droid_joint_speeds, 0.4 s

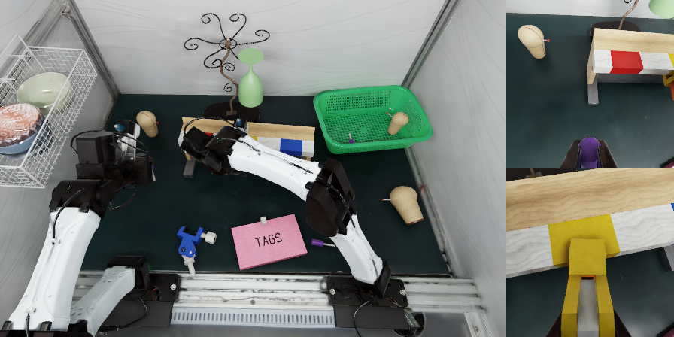R joints 59 128 120 -71 38 71, 330 49 164, 60 -18 -78, -27 -96 2, 32. L joints 0 47 50 -43 10 -1, 265 281 238, 74 -17 -65, -11 -99 13, 15. Camera -153 -1 861, 54 1 -84, 2 -100 0

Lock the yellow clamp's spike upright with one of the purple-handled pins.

[-0.14, -0.34, -0.61, 0.64, -0.08, -0.55, 1.00, 0.00, 0.00, 0.00, 0.00, 0.00, 0.00, 1.00]
